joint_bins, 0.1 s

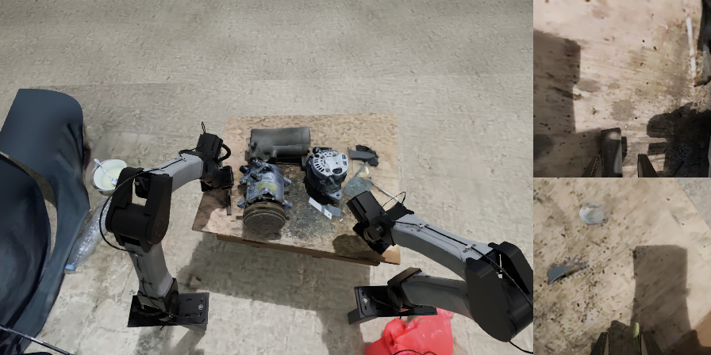R joints 27 69 27 -40 19 76, 185 -278 27, 26 -23 -94, -76 -65 -5, 24. L joints -17 109 67 -30 11 -24, 371 164 31, 22 -27 -94, 6 -96 29, 26. Camera -122 48 901, 51 -2 -86, -4 -100 0

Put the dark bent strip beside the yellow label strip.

126 129 127 134 129 115 66 130 120 130 118 126 131 72
